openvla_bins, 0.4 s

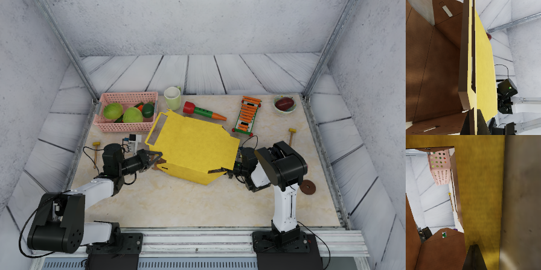R 46 123 1020, -85 -14 51, 32 64 70, 0. L -173 79 921, 81 -29 52, 39 -40 -83, 2. Camera 950, -2 -55 -83

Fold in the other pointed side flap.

128 128 128 128 128 128 0 128 128 128 128 128 128 0
